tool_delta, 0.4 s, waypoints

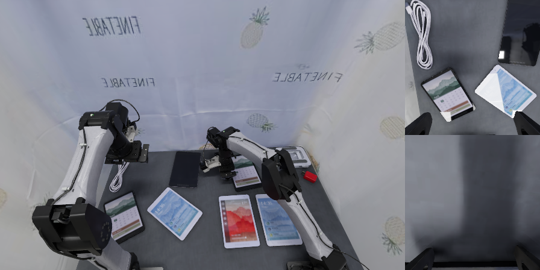R 79 798 489, 2 100 0, -18 0 98, 91. L -271 572 400, 1 98 19, 100 -1 1, 92. Camera 812, -2 74 67, 100 3 0

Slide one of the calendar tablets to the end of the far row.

R493492501501502500501 L500493490501505499500
